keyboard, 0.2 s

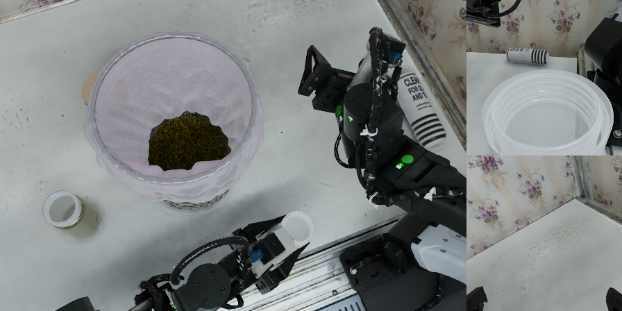R 175 635 388, -8 25 96, 93 37 -1, 93. L 95 714 117, 81 15 56, 56 4 -83, 49. Camera 835, 0 94 33, 100 0 0

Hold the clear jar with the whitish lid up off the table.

R> a16 r42 s24 j4 L> a24 r13 s29 k2 e9 j3 x42
